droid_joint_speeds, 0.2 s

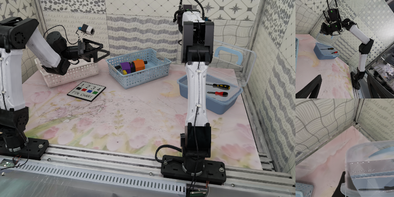R joints 7 132 128 -54 31 38, 571 -324 179, 51 -45 -73, -65 -76 2, 2. L joints -10 110 48 86 74 -66, 359 85 241, 9 -99 13, -74 2 67, 85. Camera -486 -237 638, 80 13 -59, 16 -99 0

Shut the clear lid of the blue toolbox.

[0.00, -0.01, -0.01, 0.01, -0.01, 0.00, 1.00, 0.00, 0.00, 0.00, 0.00, 0.00, 0.00, 0.09]
